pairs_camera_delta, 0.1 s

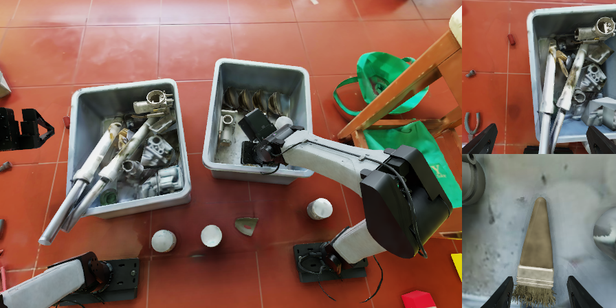R 74 9 741, -13 12 98, 99 9 12, 59. L -394 -40 439, -7 -6 100, 99 -9 7, 95. Camera 719, 5 -38 -92

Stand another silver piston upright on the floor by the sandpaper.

R: position x=-1 y=-20 z=-34 rotation rx=+1.2 ry=-0.8 rz=+0.5 grip=+2 | L: position x=+0 y=+0 z=+0
